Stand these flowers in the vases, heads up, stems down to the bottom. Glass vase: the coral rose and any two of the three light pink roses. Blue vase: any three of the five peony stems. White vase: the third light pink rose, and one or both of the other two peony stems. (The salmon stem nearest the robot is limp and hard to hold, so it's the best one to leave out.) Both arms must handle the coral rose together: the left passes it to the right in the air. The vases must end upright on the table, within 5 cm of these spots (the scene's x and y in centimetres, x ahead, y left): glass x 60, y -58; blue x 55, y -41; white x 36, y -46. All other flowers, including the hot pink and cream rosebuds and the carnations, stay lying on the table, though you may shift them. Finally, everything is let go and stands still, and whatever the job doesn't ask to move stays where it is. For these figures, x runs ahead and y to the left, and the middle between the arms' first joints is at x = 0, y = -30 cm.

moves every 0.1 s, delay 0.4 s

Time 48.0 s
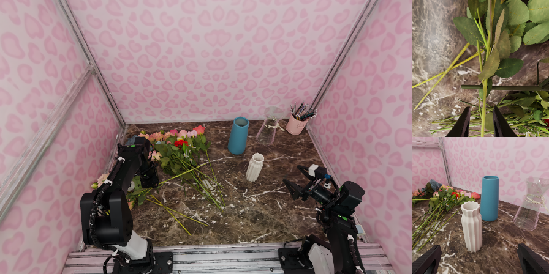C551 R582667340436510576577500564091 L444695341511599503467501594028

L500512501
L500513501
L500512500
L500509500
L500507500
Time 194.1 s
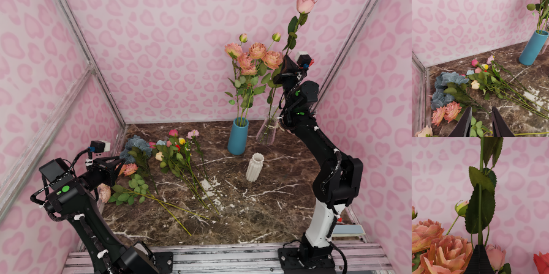C551 R575590422492453588599502510000 L424642343537538585592500460025

R512490501505501500500
R512491501505501500500
R513491501505501500500
R510491500504500500500
R507491499504500499500
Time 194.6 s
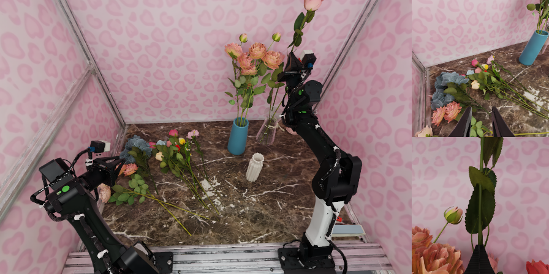C551 R579588423494448585600502508000 L424642343537538585592500460025

R504491498503499499500
R503491498
R504492498
R504492499
R504494499
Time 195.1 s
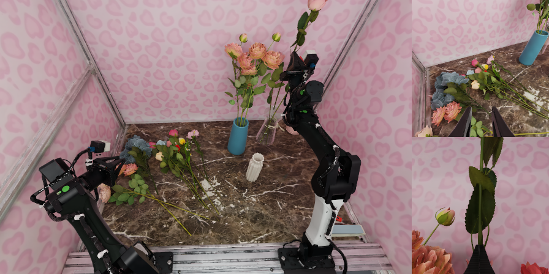C551 R582588424495446584600502507000 L424642343537538585592500460025

R502497500
hold
hold
hold
hold
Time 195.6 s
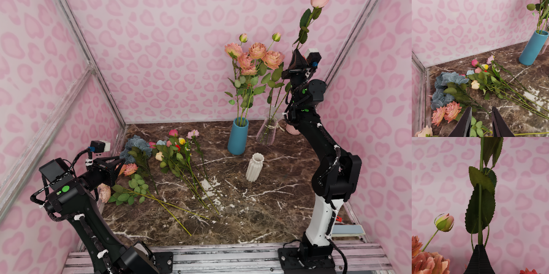C551 R583586423495444583600501507000 L424642343537538585592500460025

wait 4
R501505495
R503510490
R504519487499500501500
R505519482
R504514481502500501500
R502510482504500501500
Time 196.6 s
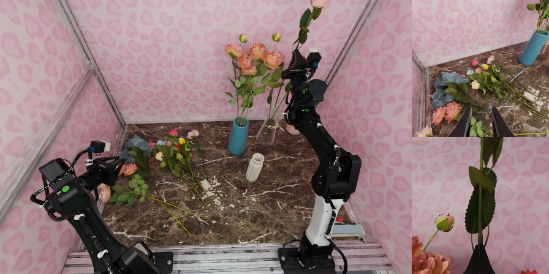C551 R583586423494444583600501508000 L424642343537538585592500460025

R501514486504500501500
R501521489503500501500
R501527491502500501500
R501532492501500501500
R501525494
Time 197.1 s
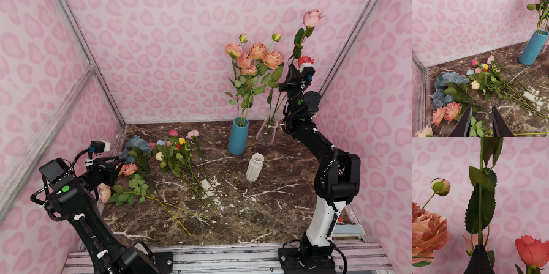C551 R584601424494450587600502508000 L424642343537538585592500460025

R501530496500500501500
R501537498499500500500
R501537499
R501543501497500500500
R500541500497500500500
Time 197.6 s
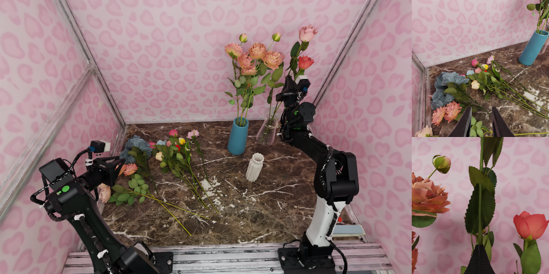C551 R584613422495451587600503508000 L424642343537538585592500460025

R500535498
R500532498498500500500
R500528497
R500525497499500500500
R500523497
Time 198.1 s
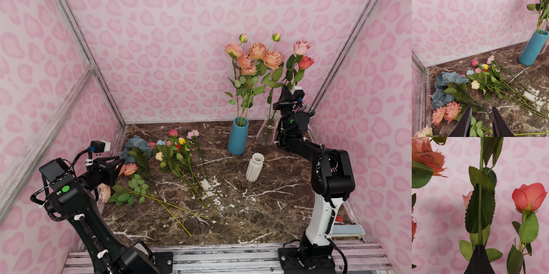C551 R584626423495454589600503508000 L424642343537538585592500460025

R500521497498500500500
R500516496
R501514497
R501515497
R500517498
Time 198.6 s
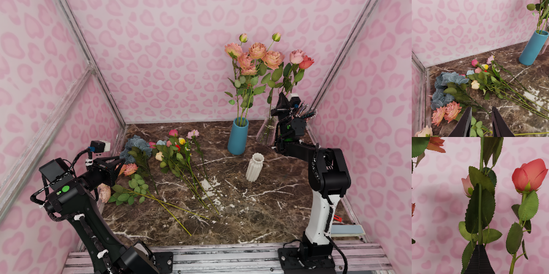C551 R584636424495456590600504508000 L424642343537538585592500460025

R500520498
R500518498
R500514497
R500510496
R500508496498500500530
